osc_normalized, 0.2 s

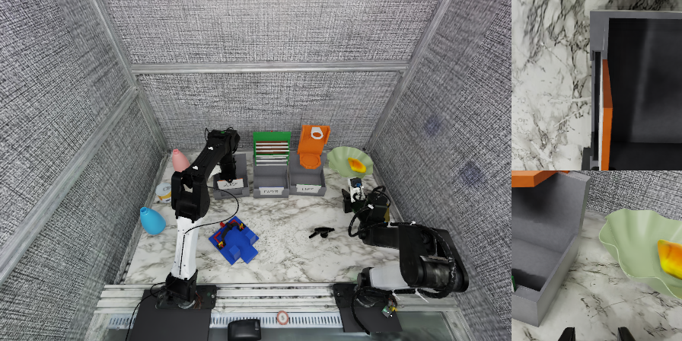R 366 -320 124, 95 10 -29, 16 -97 20, 25. L 428 178 128, 2 -1 -100, 99 11 2, 4. Camera -156 56 856, 66 1 -75, -1 -100 -2

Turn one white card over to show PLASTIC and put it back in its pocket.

[-0.035, 0.045, 0.062, -0.117, -0.025, 0.175, 0.46, -0.022, -0.003, 0.032, 0.003, 0.009, 0.000, 1.00]
